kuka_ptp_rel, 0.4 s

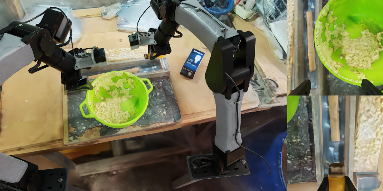R joints 20 124 115 -72 -14 -76, 414 -114 124, 5 28 -96, 99 10 8, 22. L joints -25 90 78 -59 23 58, 289 113 176, 11 -46 -88, -99 -8 -8, 76. Camera -95 0 736, 47 -9 -88, -10 -99 5

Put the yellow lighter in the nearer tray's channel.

R: PTP_REL {A1 0.01, A2 -0.08, A3 -4.16, A4 4.27, A5 -0.17, A6 -0.18}
R: GRIP(8.3)
L: PTP_REL {A1 14.36, A2 20.93, A3 15.37, A4 -1.96, A5 11.68, A6 14.45}
L: GRIP(76.2)
